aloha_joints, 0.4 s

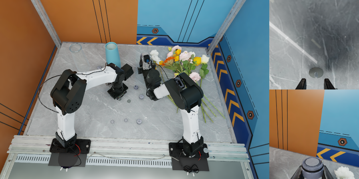R joints 32 122 54 77 18 -9, 483 -58 166, 96 24 15, 23 -97 11, 25. L joints -39 114 81 -57 0 -85, 283 77 28, -1 0 -100, 72 -70 -1, 26. Camera -139 -12 837, 51 0 -86, 3 -100 2
[-0.678, 1.985, 1.412, -1.003, 0.002, -1.476, 0.28, 0.564, 2.138, 0.946, 1.347, 0.315, -0.155, 0.27]

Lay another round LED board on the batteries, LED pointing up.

[-0.677, 2.001, 1.381, -0.945, 0.003, -1.475, 0.27, 0.564, 2.138, 0.946, 1.347, 0.315, -0.155, 0.00]
